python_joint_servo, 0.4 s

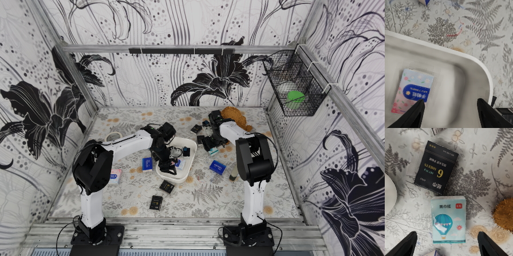R joints 15 116 84 -43 -3 -13, 418 -183 58, 24 13 -96, 47 -88 0, 78. L joints -37 114 86 -54 27 51, 278 5 81, -16 -41 -90, -99 2 17, 68. Camera -142 -84 888, 63 1 -77, 1 -100 0
right.servo_j([0.258, 2.018, 1.463, -0.753, -0.056, -0.219])
right.gripper.move(0.078)
left.servo_j([-0.645, 1.995, 1.498, -0.939, 0.465, 0.882])
left.gripper.move(0.068)

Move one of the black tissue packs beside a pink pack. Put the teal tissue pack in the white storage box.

left.servo_j([-0.709, 1.834, 1.420, -0.996, 0.287, 0.439])
left.gripper.move(0.069)
